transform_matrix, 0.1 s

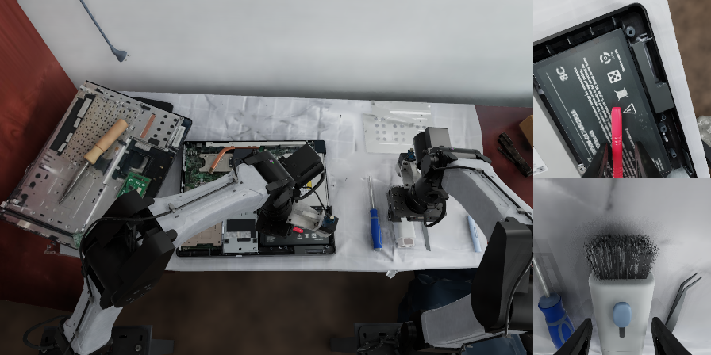R 261 -329 29, -6 0 -100, 1 -100 0, 55. L 238 -65 37, -10 -22 -97, -94 34 2, 27. Camera 4 5 852, 39 -4 -92, -1 -100 4
right matrix: 0.998 0.006 -0.058 0.261 0.006 -1.000 -0.004 -0.329 -0.058 0.003 -0.998 0.029; gripper: 0.055
left matrix: -0.330 -0.939 -0.096 0.238 -0.913 0.344 -0.219 -0.065 0.239 0.015 -0.971 0.037; gripper: 0.027

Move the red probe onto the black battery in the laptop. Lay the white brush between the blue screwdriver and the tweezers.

right matrix: 0.996 0.007 -0.092 0.254 0.007 -1.000 -0.002 -0.326 -0.092 0.002 -0.996 0.023; gripper: 0.056
left matrix: -0.331 -0.939 -0.095 0.238 -0.913 0.344 -0.221 -0.065 0.240 0.014 -0.971 0.036
